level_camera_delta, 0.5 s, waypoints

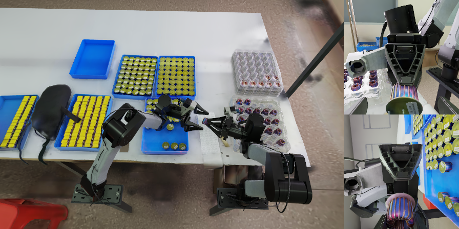R 162 770 410, -91 10 40, 8 99 -7, 29. L 138 775 423, 92 -7 -39, -39 -2 -92, 80. Camera 913, 0 86 51, 100 0 0

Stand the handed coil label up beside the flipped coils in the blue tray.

R500497500501499500489 L501497500501500500499
